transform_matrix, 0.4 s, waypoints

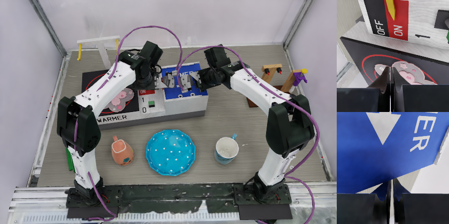R 431 -129 150, 50 35 -79, 77 24 59, 0. L 391 145 170, 41 2 -91, -91 -1 -41, 0. Camera -193 7 938, 51 2 -86, -1 -100 -3
right matrix: -0.401 0.767 0.501 0.431 0.904 0.242 0.352 -0.129 0.149 0.594 -0.790 0.150; gripper: 0.000
left matrix: 0.020 -0.912 0.409 0.391 -1.000 -0.014 0.017 0.145 -0.010 -0.409 -0.912 0.170; gripper: 0.000

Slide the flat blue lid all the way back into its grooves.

right matrix: -0.418 0.759 0.500 0.432 0.894 0.244 0.377 -0.123 0.164 0.604 -0.780 0.150
left matrix: 0.020 -0.912 0.409 0.391 -1.000 -0.014 0.017 0.145 -0.010 -0.410 -0.912 0.170
